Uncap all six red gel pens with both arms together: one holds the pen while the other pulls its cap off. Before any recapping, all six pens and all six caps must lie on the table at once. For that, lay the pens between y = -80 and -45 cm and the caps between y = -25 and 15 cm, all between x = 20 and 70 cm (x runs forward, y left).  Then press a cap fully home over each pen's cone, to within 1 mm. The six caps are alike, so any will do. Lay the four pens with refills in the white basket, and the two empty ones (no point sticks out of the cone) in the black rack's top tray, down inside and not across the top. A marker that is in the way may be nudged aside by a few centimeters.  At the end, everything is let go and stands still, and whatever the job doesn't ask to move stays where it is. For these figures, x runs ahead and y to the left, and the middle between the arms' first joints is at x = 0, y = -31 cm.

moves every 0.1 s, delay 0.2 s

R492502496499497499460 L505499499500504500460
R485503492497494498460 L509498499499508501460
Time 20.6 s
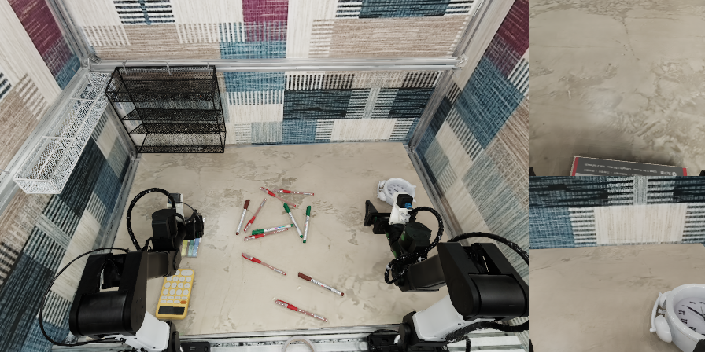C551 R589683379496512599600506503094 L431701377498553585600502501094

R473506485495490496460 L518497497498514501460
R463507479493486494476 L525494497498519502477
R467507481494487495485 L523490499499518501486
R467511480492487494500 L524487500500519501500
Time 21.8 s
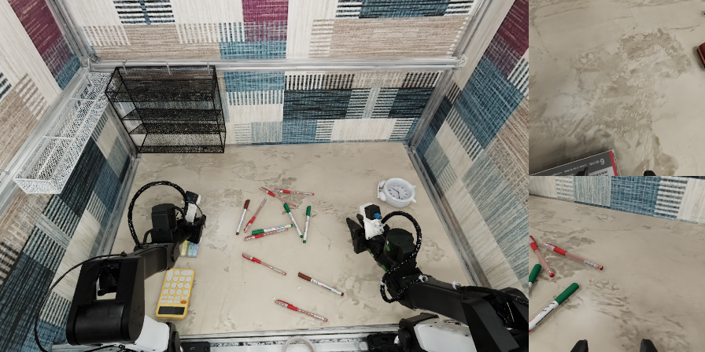C551 R562687365465529589593497538032 L445700375530559575592504460032

R470508483493488494500 L529489495500522500500
R468504484494488494500 L530490494499523500500
R472501487495489494500 L527490495499520500500
R471501486495489494500 L528492494498521500500
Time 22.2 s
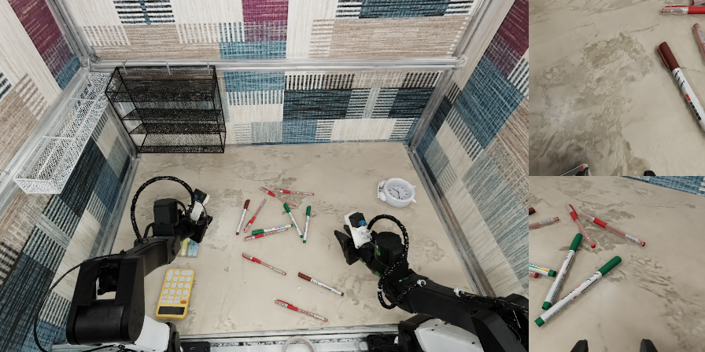C551 R552692358454539579585496552032 L452697375542561568583504445032

R469503484494489494500 L530496491496523500500
R472502486495490495500 L526498491496520500500
R471504485495489494500 L528497490496522500500
R470506484494488493500 L530496489496523500500
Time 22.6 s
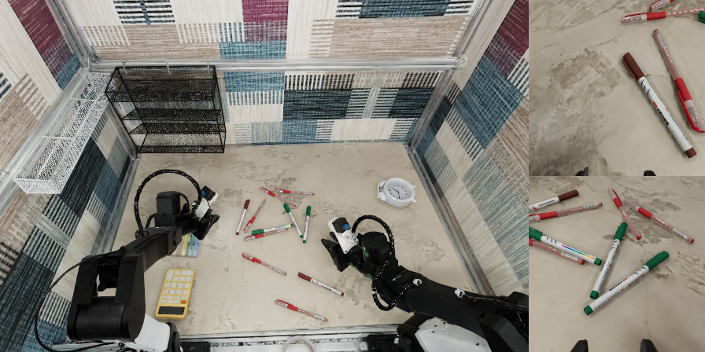C551 R541693352445546570577495564032 L458695375552562559572505431032

R472505486495489494500 L527496490497520500500
R470504485494489494500 L528496489497521499500
R468505483494488494500 L528496487496522499500
R471504485495489495500 L525496489496520499500
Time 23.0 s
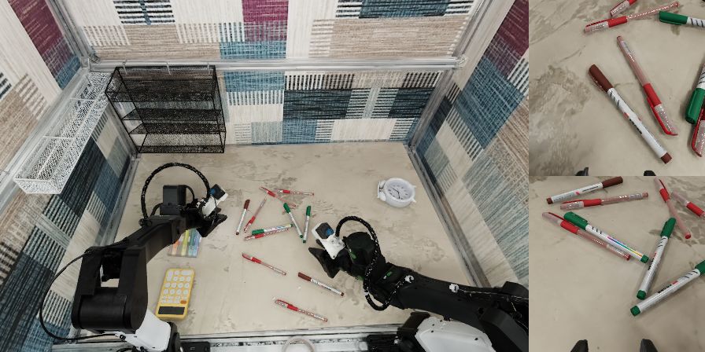C551 R532695347440553560568495573032 L465694374560564548559505419032

R471504485494489495500 L526495489496521499500
R472504485494489495500 L525496487495520499500
R470503484495488495500 L525496487495520499500
R479502488496491497500 L519497487496515498500
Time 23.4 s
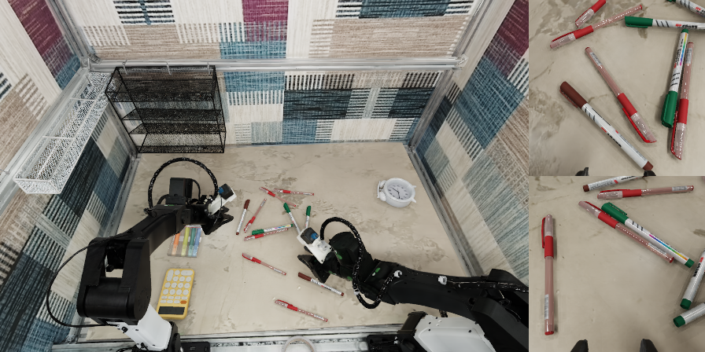C551 R523697342437560549559496581032 L471693374566566535544504410032

R484502489497493497500 L516497487496513498500
R485502490497493497500 L515498488496512498500
R482500490497493498500 L516497491496512498500
R483499492497493498500 L515496491496511497500
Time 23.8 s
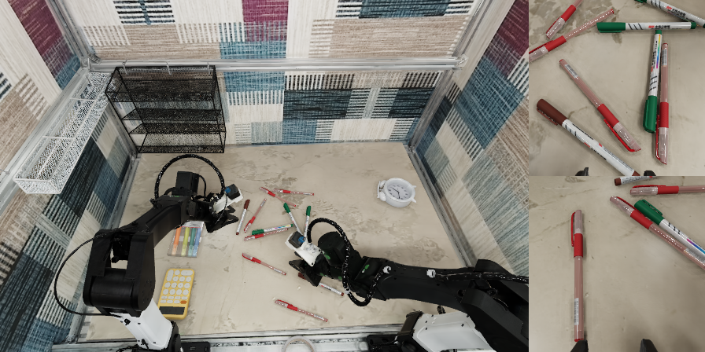C551 R518699338435564542552498585032 L475692373568568526533503406032

R486499493498494498500 L513496490496509497500
R488499493498495499500 L512496490496508497500
R488500493498495499500 L513496491497508497500
R488500493498495499500 L513496492497508497500
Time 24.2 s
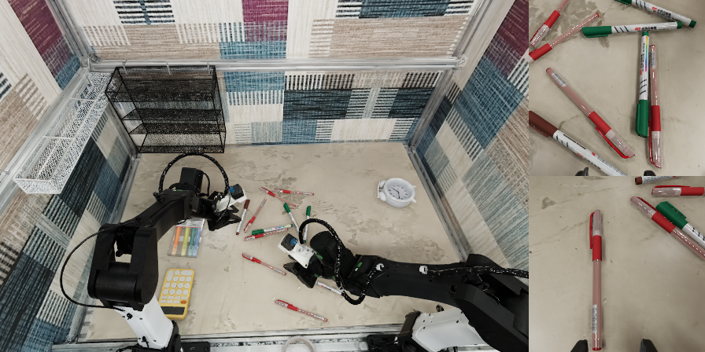C551 R514699337435566537548499588032 L477692373569569521527502404032

R488499494498495499500 L512496492497508496500
R490497495499496499500 L510496493497506496500
R493497496499497500500 L509496493497505496500
R495497497 L508496493497504496500
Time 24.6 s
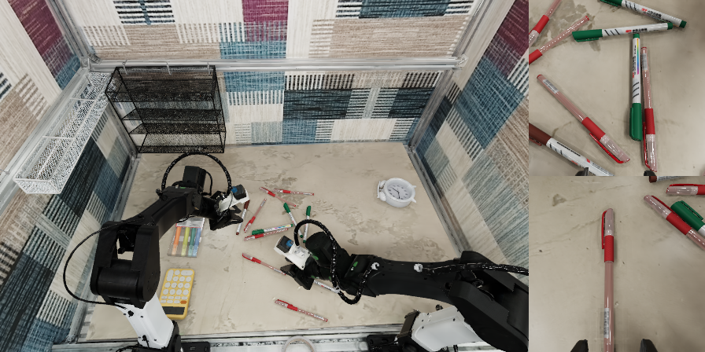C551 R512700335435568534546500589032 L479692372570569518523502403032

R496498498 L508496494497504496500
R496498498 L508496494497504496500
R496498498 L507497495498503497500
R496498499 L505498496498502498500
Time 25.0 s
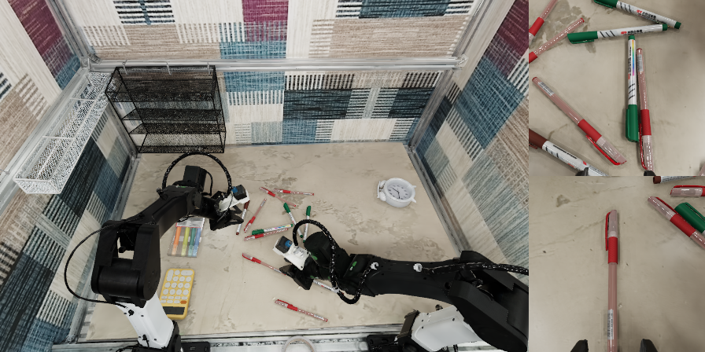C551 R511700335434568533545500589032 L480692372571568515521500402032

R497498499 L502499498
R498499499
hold
hold
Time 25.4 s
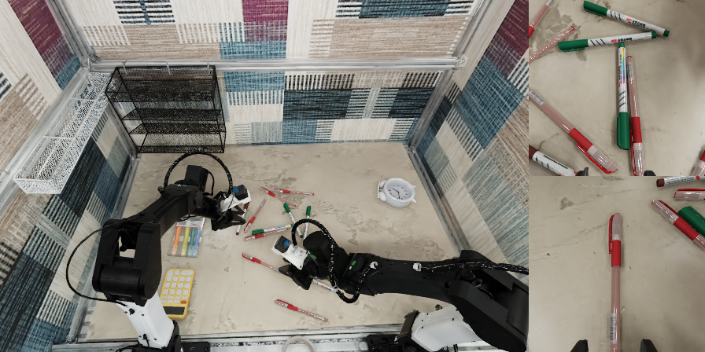C551 R511699335434568532544500590032 L481691371573567513519498402032

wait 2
R494505504
R487511507
R479518511
R475517513
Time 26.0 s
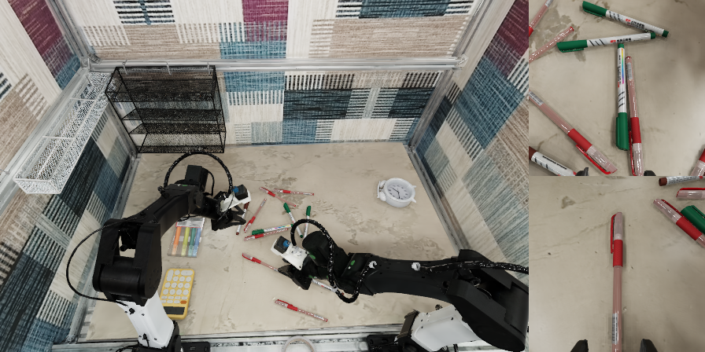C551 R509701335435569531544501590032 L481691371573567512518498402032

R475511515503501503500
R479503515504502504500
R485502513504502505500
R489504511503503504500
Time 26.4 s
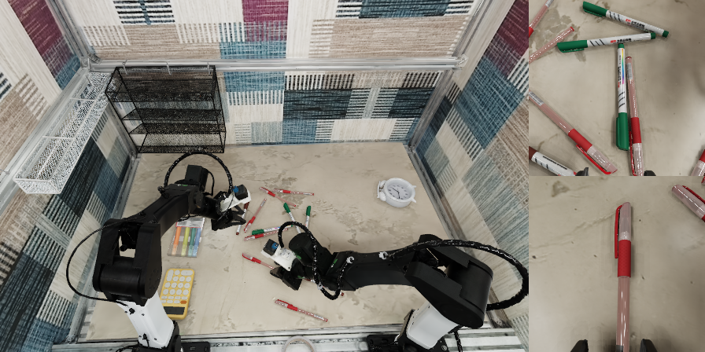C551 R503709337436571529542501591032 L481691371573567512518498402032

R493507508502503503500
R494507508502503503500
R495501507502503503500
R496501506502503503500
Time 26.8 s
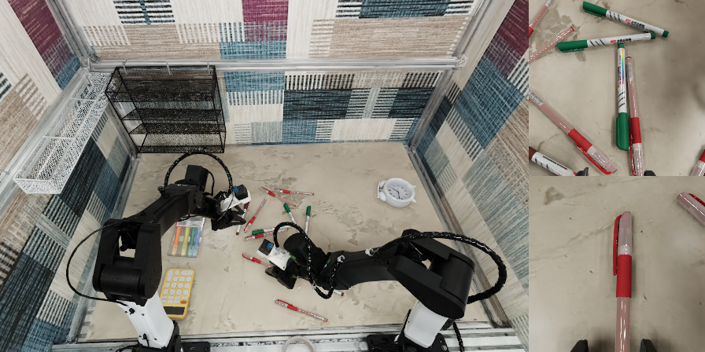C551 R501712338435570529542501591032 L481691371573567512518498402032

R497502505502503503500
R498505505502503503500
R499507504501503502500
R501505504501503502500
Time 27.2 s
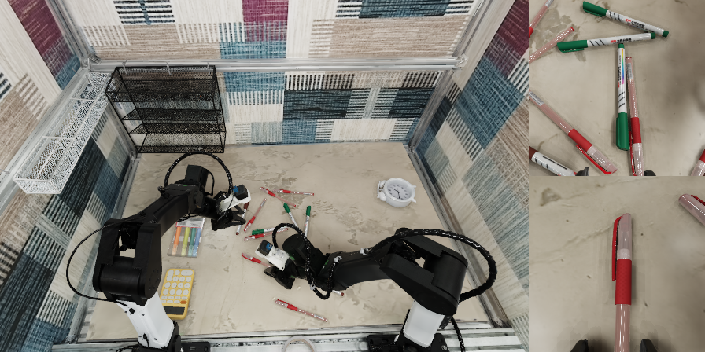C551 R499713339434569530542500591032 L481691371573567512518498402032

R503505502
R505505501
R505505501
R505506501
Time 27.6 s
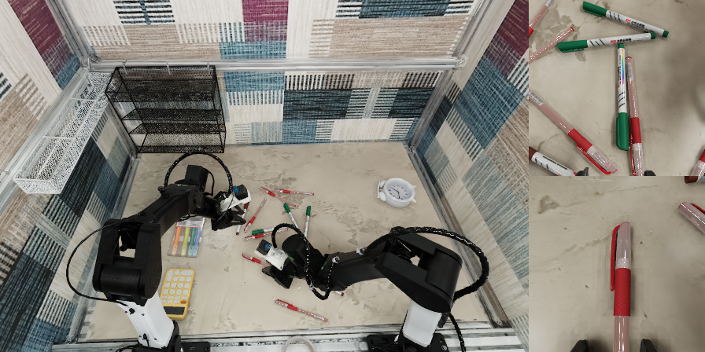C551 R498713340433567531542500591032 L481691371573567512518498402032

R505505501
R506505500
R506505499
R505505499
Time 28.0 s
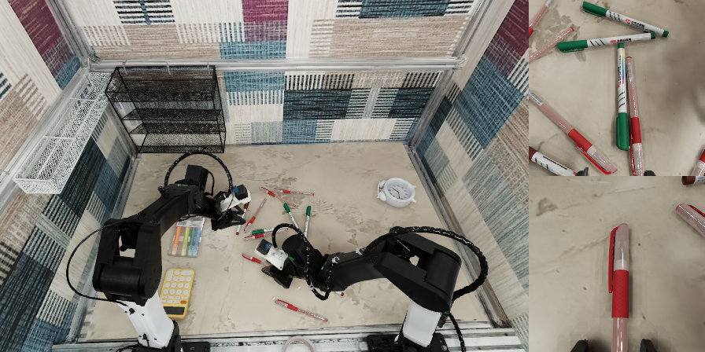C551 R498713340432566532543500590032 L481691371573567512518498402032

R505505499
R504505499
R504505499
R504505499
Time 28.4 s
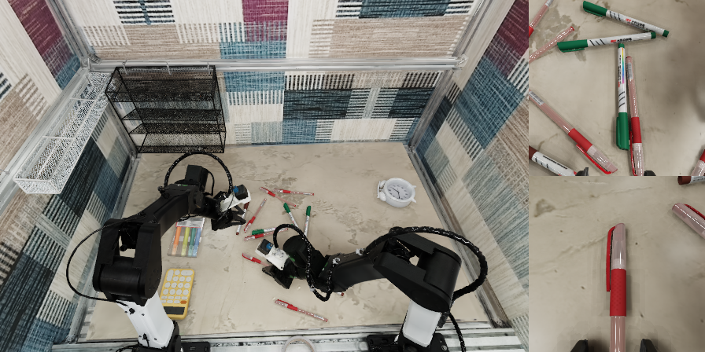C551 R499713340432566533544500590032 L481691371573567513519498402032

R504505499
R504505499
R504505499
R504505499
R504505499
R504505499
R503504499
R503504499
R503504499
R503504499
R503502499499500498469
R502499499499500498469
R502497499499500498487
R502495499499499498493
R502493499500499498493
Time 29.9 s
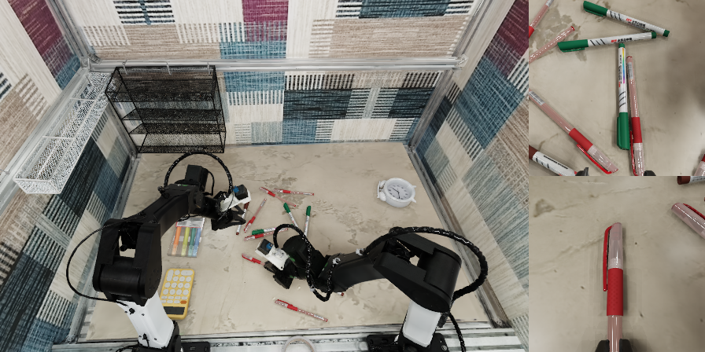C551 R499713340432566533544500590008 L481691371573567513519498402032

R501491499500499499493
R499489498 L506500497
R498488499 L511500494500502500500
R497473499 L520499489500503500500
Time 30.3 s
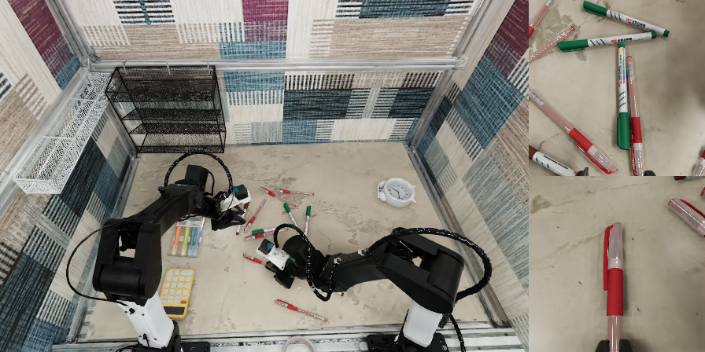C551 R500713340434567533545500590008 L481691371573567513519499402032

R496459500 L528499484500504500500
R494458500 L523500485499503500500
R498451507502495505493 L523499484499503500500
R500442514504491509493 L524496485500503500500
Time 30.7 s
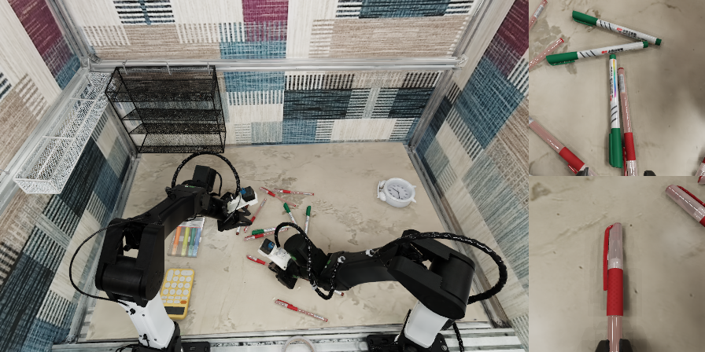C551 R504711338440574531545500589008 L489692368573568509513499401032

R496443515505491511493 L520496486
R499447518506486513493 L519496485
R504457518506481513493 L516495487500501500500
R513462520506477513493 L519494486501502500500
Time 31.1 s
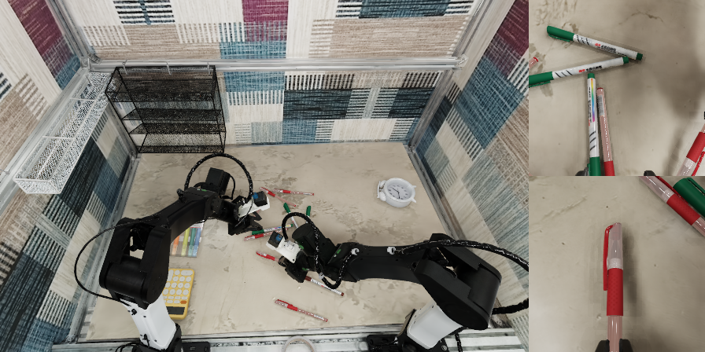C551 R510706341442576528544501590008 L495692365573568506509498400032

R504461517508480514493 L515493489
R501459514509477515493 L515493489501502499500
R502457515510474516493 L516493489
R508457521510474516493 L519493488501502499500
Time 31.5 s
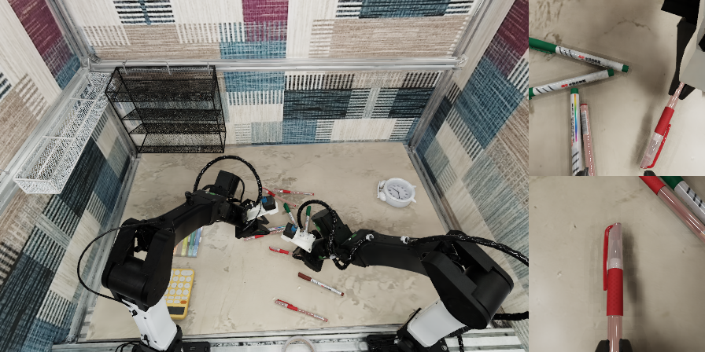C551 R521707345439578518534506594008 L501692362573568503507498400032

R504460520511479515493 L516494489
R500466513510478514493 L512494490
R499471509508479513493 L510494492501500500500
R500472512508481512493 L510494492
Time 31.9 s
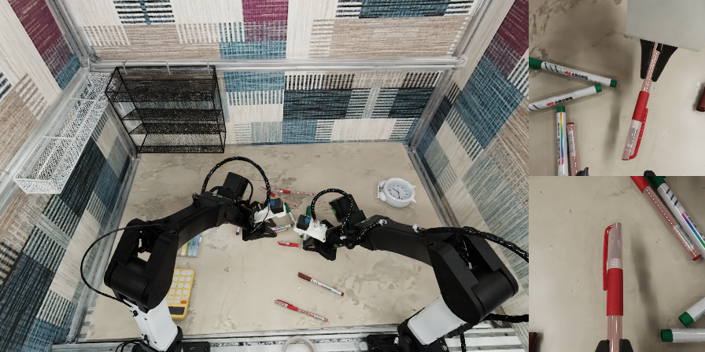C551 R529703350434574510521506598008 L506692360573568501504498400032

R500471515509485512493 L509494492501501499500
R496471513509486512493 L507494494
R494472512509487512493 L506494495
R493473513509489512493 L506494494501501499500
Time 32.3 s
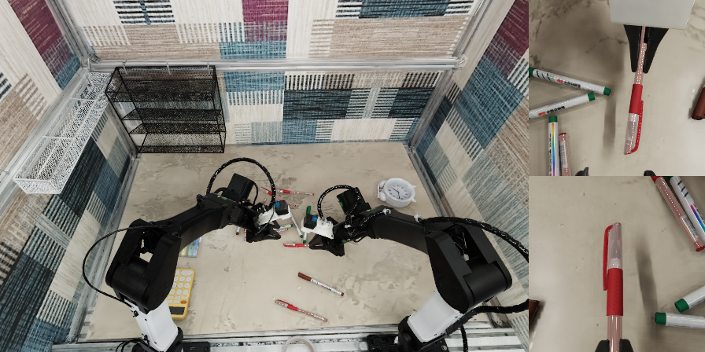C551 R534703351432573501510508599008 L509692359573568500503498400032

R494473514509490512493 L506495494
R494473515509491511493 L506495494
R494473516509491511493 L506495495
R491473515509493511493 L505495496
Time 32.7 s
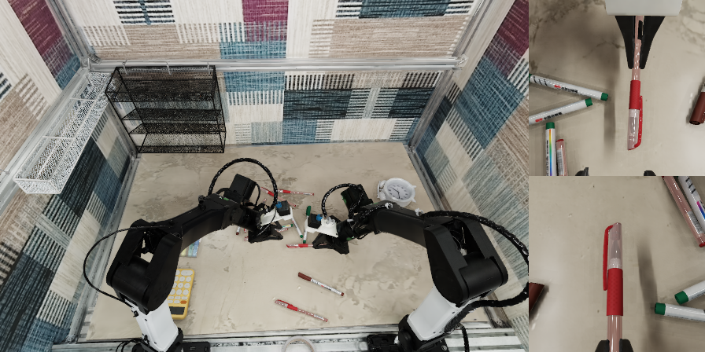C551 R536703352431573497505508600008 L510692358573568500502498400032

R489474513509494511493 L503495497
R487475512509495511493 L502495497
R487475514509496511493 L502495497
R487475515509496511493 L501495497
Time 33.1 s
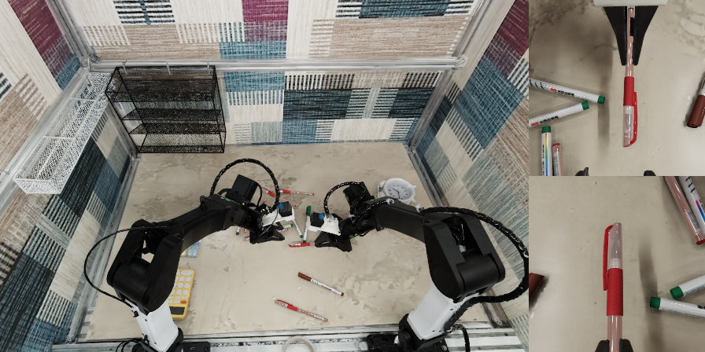C551 R537702352431572495501508600008 L511692357573568500502498400032

R487475515509497511493 L500496498
R488477513508497510493 L499497498
R491483508505498508493
R494488505504499505493 L499501498
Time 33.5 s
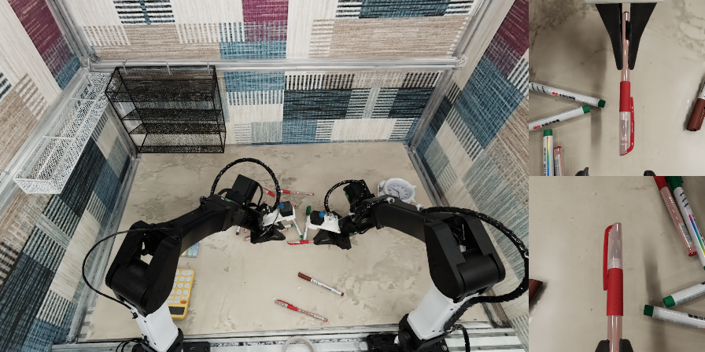C551 R536699354428569496499504600008 L512690357574567501502499400032

R497492504503499503493
R499495502
R500496501
R500498501
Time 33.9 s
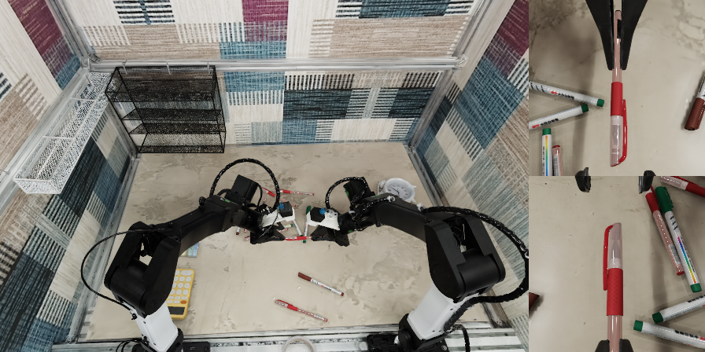C551 R534697355425566497497502600008 L511690357574567501502499400032

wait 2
L506505500
L511509499
L514512499
L513515501
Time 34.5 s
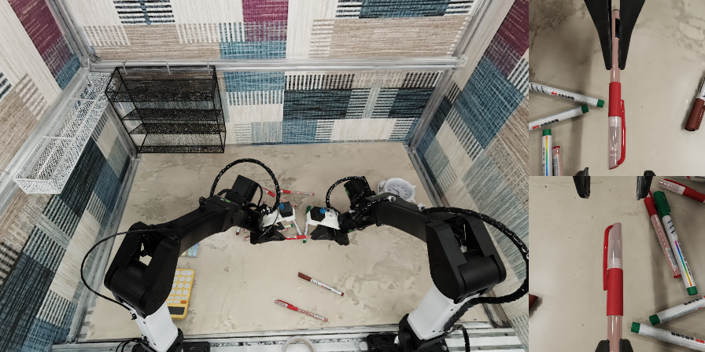C551 R534696355424565497497501600008 L513690356574567501502499400032

L510517503
L507518504
L505519503498499502500
L504519502
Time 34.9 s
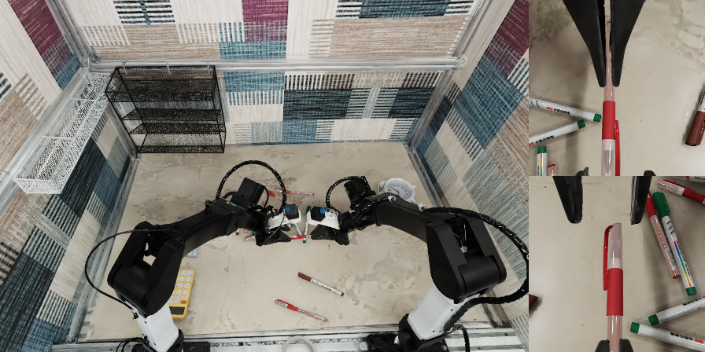C551 R534696355424565497497501600008 L516691356575567501501501400032

L504520501
L503521501498500502500
L502518501498500502500
L501515502
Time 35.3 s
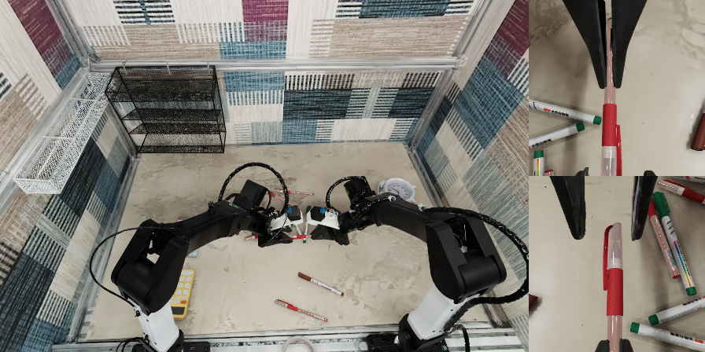C551 R534696355424565497497501600008 L517694356574567501501501400032

L501512502
L501512501
L501512501
L501512501
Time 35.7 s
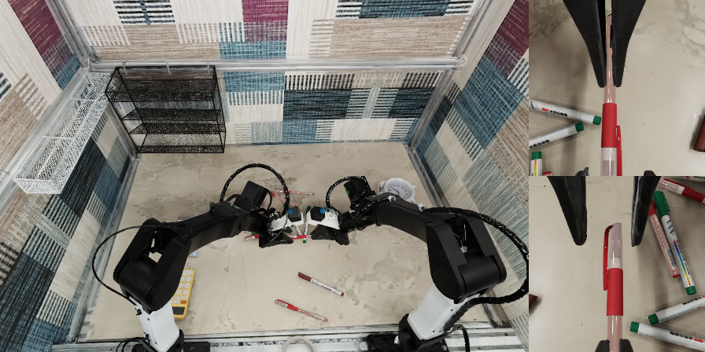C551 R534696356425566498497501600008 L517694356574567502501501400032

L500510501
L500505501
hold
hold
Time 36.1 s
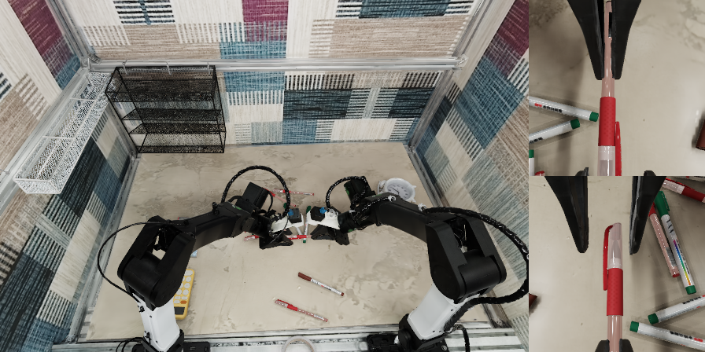C551 R534696356425566498497501600008 L517698356573568500501499400032

hold
L500499501500499500468
L500499501500500500468
L500499500499500500487
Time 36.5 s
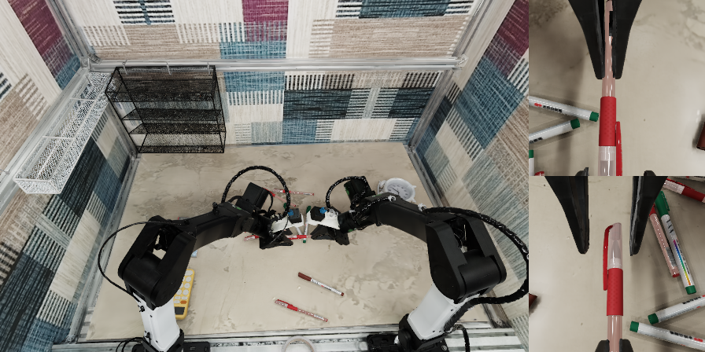C551 R534696355425566497497501600008 L517698356573568501502500400013

L500499499499500500488
L501499499499500500488
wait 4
R504500500 L497499499
R508500500 L493499499
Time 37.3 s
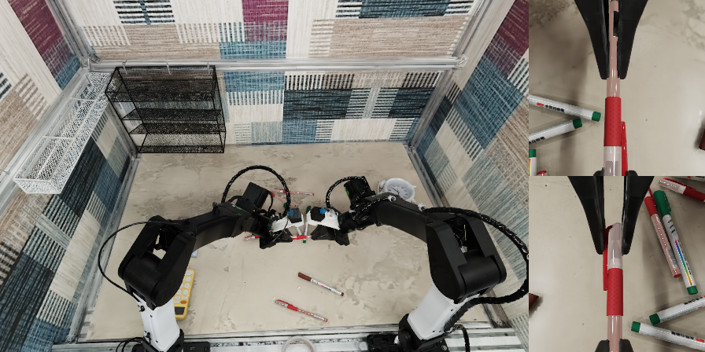C551 R534696355425566497497501600008 L517697356573568501502499400013

R515500500 L486500499
R522500500 L478500498
R532500501 L468500496
R536500500 L461499495
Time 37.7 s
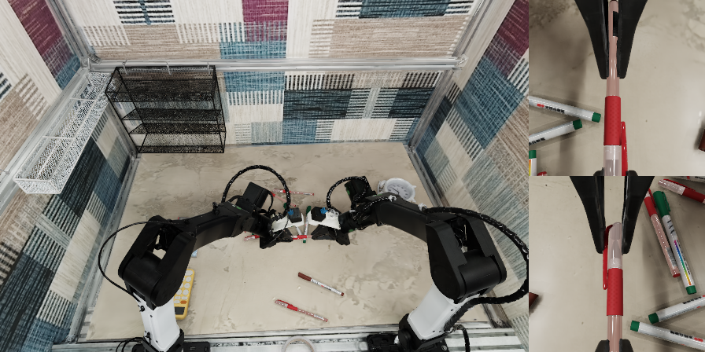C551 R536696356425566498497500600008 L517698357573568501502499400013

R536498503500503501493 L458498489501498499490
R537499505498507501493 L458496487502496498490
R529500503497507501493 L465495487503495498490
R528504506497509502493 L466496490504493497490
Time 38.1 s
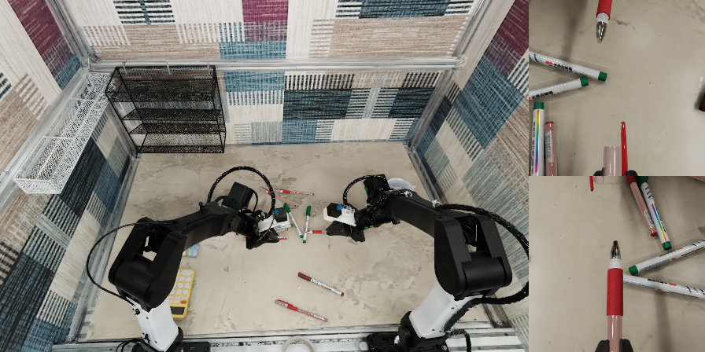C551 R550696360426567505505498600008 L504700355572570502508496400013

R529507508498511502493 L463499490504491497490
R527509509498511502493 L464501491504490497490
R528518510497512502493 L469506495505491497490
R526526507496512502493 L475512497505492497490
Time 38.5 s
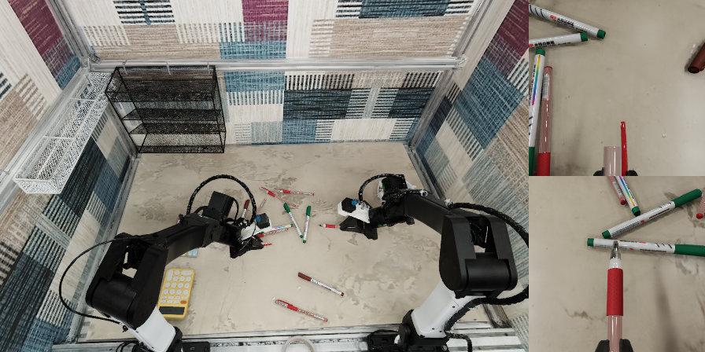C551 R560696366428567516518496598008 L491701351571570509518495402013

R525533506494512502493 L477516497504493498490
R516528501494508502493 L484510499504495498490
R511526500495506502493 L492506502506497497490
R507525499496505501493 L497505504506499497490
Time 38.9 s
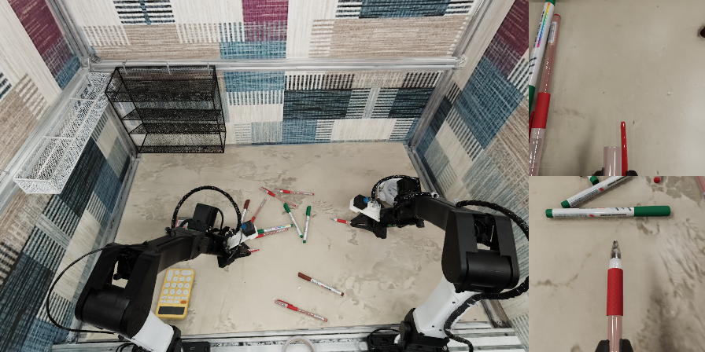C551 R569702370430567524529497596008 L484707349570570515526494404013

R508528497495505502493 L497508502505499498490
R508528496494505502493 L497509502503499498490
R505523495494504502493 L497508500
R502520493495502501493 L497508500
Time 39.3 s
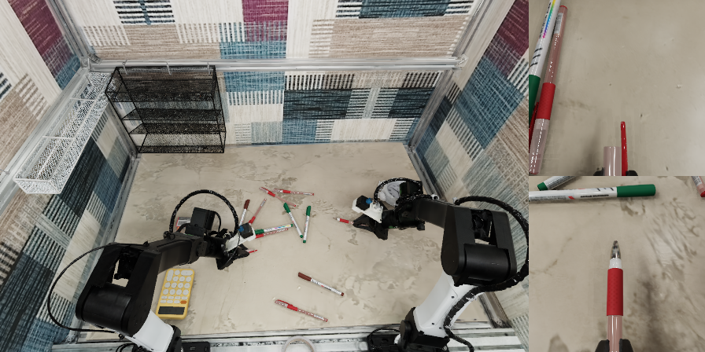C551 R572706372431567527533496594008 L484709350570569518526498404013

R500519491495501501493 L497508500
R499521490494501502493 L497510499
R499523489494501502493 L497511498
R499523489494501502493 L497511498
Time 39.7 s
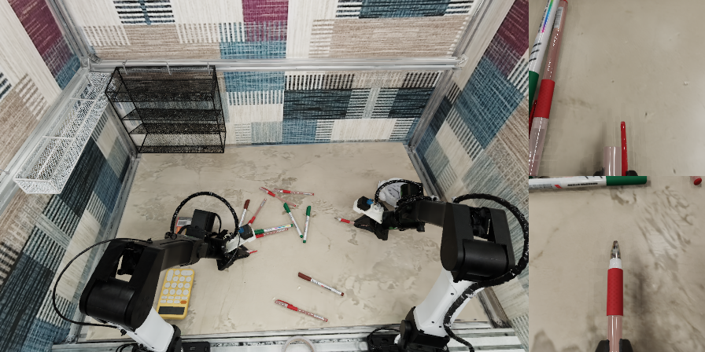C551 R572708373431567529534495594008 L484711350570569518527498404013

R499520489494501502493 L498509499
R499517490494501502493 L498505499
R499514489494501502493 L497503499
R499514489494501502493 L497501499
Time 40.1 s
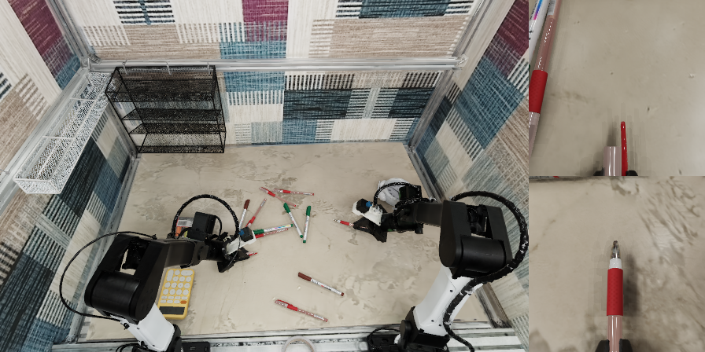C551 R572711373431567529534495594008 L484714350570569518527498404013

R499513488493501502493 L497502498
R499513488493501502493 L497502497
R498511489494501502493 L497502497
R499507493496501501493 L498501497
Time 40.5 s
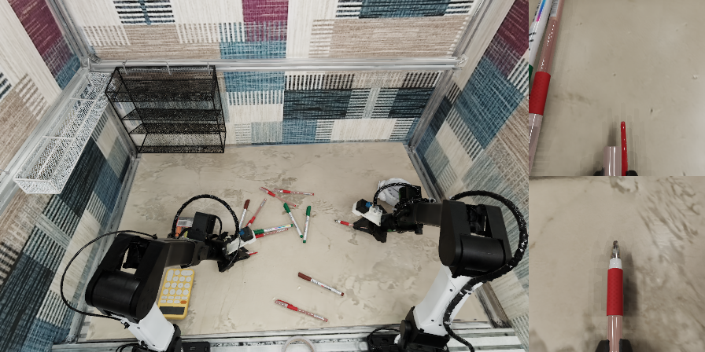C551 R572712372431567528534496594008 L484714350571568519527499404013

R499502497
R499502497
R499502497
R500502497
